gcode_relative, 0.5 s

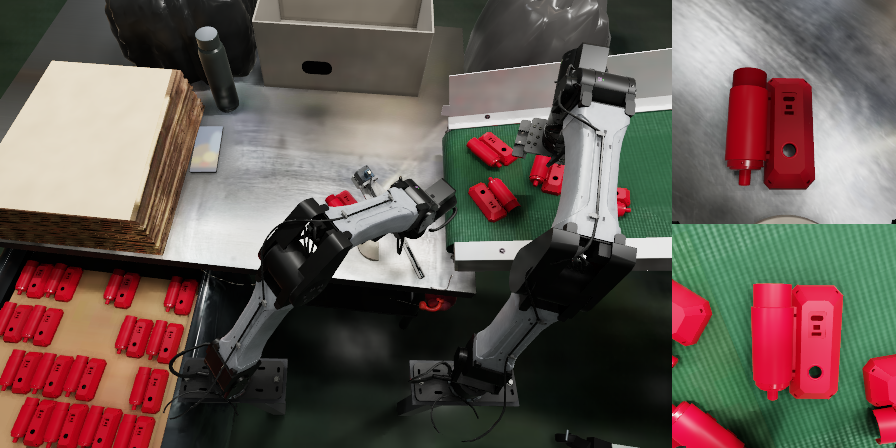R 371 -378 270, 25 -33 -91, -40 -89 21, 91. L 356 -43 84, 56 38 -74, 59 -80 4, 95. Camera -106 30 889, 47 0 -88, 1 -100 1

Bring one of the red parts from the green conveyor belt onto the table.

T1 G91 G1 X0.6 Y0.5 Z0.8 A-0.2 B0.2 C0.4 S92.2
T2 G91 G1 X0.0 Y0.4 Z-0.1 A0.1 B0.0 C-0.1 S94.6
